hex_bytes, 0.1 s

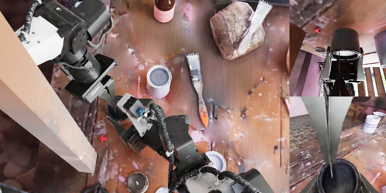R -52 919 239, -73 32 60, 64 1 77, 60. L -70 863 244, 45 78 -43, 63 6 77, 0. Camera 980, 0 96 28, 100 0 0

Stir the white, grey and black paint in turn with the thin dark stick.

8008008008008008007EC7FB7FB808800800800FFF
